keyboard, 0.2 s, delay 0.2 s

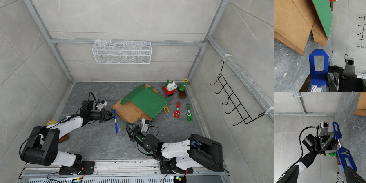R -49 692 312, -74 0 67, 0 100 0, 74. L -149 744 409, 91 36 20, 38 -92 -8, 25. Camera 876, 2 76 65, 100 -2 0

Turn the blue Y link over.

L> a1 r10 w6 k1 q4 l6 x25
